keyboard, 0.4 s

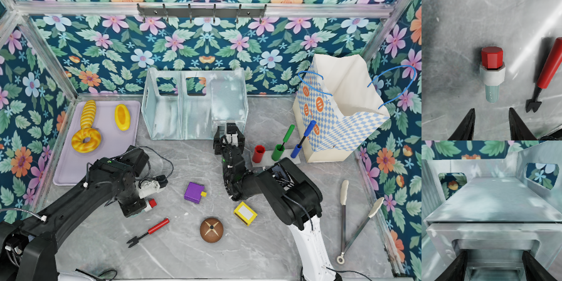R 73 774 524, -3 9 100, 100 1 3, 65. L -226 784 246, -3 100 0, 51 1 -86, 39. Camera 853, 1 85 53, 100 -1 0

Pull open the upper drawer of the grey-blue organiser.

R> d3 s46 k3 z10
